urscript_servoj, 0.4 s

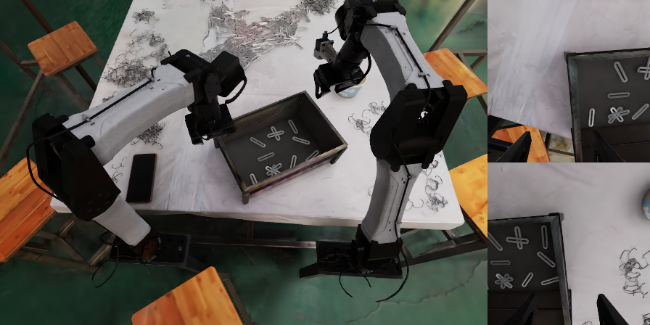R joints 9 122 122 -83 -5 -14, 427 -199 174, 10 11 -99, 39 -92 -6, 61. L joints -35 96 86 -76 -5 -57, 269 112 168, 11 4 -99, 38 -92 1, 62. Camera -83 -5 728, 45 5 -89, 6 -100 -3
servoj([0.1500, 2.1289, 2.1230, -1.4462, -0.0919, -0.2455]) # right
rq_move(89) # right
servoj([-0.6098, 1.6677, 1.4938, -1.3248, -0.0906, -0.9999]) # left
rq_move(87) # left

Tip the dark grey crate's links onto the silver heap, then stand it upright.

servoj([0.1643, 2.1982, 2.2030, -1.5311, -0.1234, -0.3146]) # right
rq_move(93) # right
servoj([-0.6208, 1.7101, 1.5310, -1.3323, -0.0565, -1.1193]) # left
rq_move(93) # left
